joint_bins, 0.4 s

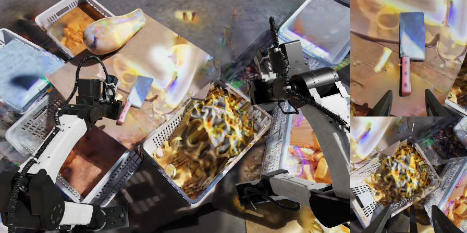R joints 6 73 84 -74 2 4, 280 -285 631, 46 2 -89, 3 -100 -1, 55. L joints -14 93 65 -29 8 11, 388 189 488, 49 -26 -83, -46 -89 1, 45. Camera -11 2 1227, 39 -3 -92, -16 -99 -3

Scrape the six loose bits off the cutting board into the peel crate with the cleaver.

128 128 128 128 128 128 149 128 128 128 127 128 127 126
